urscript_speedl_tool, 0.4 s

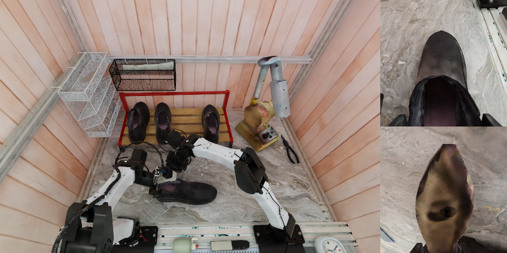R -89 809 395, -45 89 -8, 87 42 -25, 33. L -70 752 291, 84 54 -2, -2 0 -100, 68. Camera 871, 1 77 64, 100 -1 0

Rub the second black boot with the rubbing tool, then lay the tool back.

speedl(in_tool([0.007, 0.094, -0.063, -0.36, 0.27, -0.26]), a=5) # right
rq_move(255) # right
speedl(in_tool([0.000, 0.001, 0.000, 0.00, 0.00, 0.00]), a=5) # left
rq_move(178) # left
